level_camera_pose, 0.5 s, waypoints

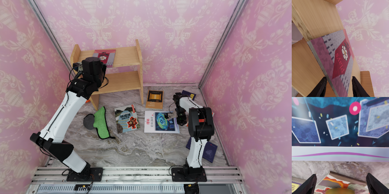R 261 851 476, 22 98 -2, 2 2 100, 78. L -256 434 580, -17 26 95, 34 -89 31, 44. Camera 885, 0 77 64, 100 0 0
R565713369522598498502502600078 L436609395483526595534411531044

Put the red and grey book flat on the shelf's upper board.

R565712369522598499502501600078 L436605395483522596531409526044
